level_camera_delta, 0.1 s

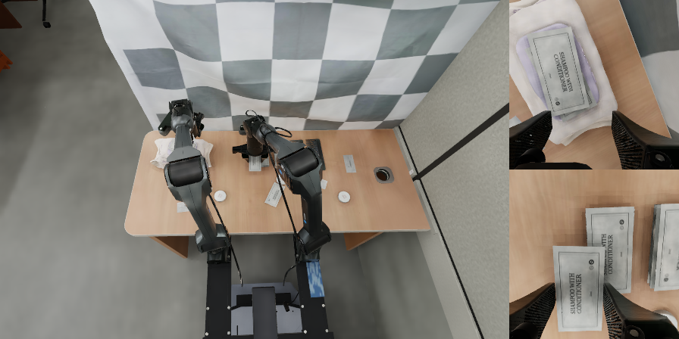R 2 896 507, 0 100 0, 100 0 0, 46. L -234 822 542, -7 99 13, 44 -9 90, 60. Camera 940, 0 89 46, 100 0 0

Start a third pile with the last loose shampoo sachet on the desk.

R488497504500496501489 L479500497497488498501
